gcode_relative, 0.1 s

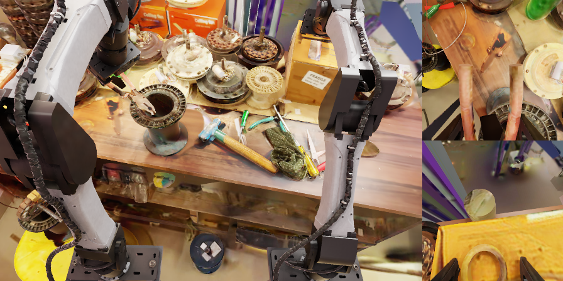R 644 -307 185, 71 -21 -67, -28 -96 0, 63. L 369 245 243, 27 32 -91, 79 -61 2, 55. Camera -102 11 686, 55 0 -84, 1 -100 1

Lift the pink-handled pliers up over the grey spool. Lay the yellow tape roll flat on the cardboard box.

T1 G91 G1 X-3.6 Y1.2 Z6.0 A0.0 B0.0 C0.0 S64.1
T2 G91 G1 X0.0 Y0.0 Z0.0 A0.0 B0.0 C0.0 S13.7
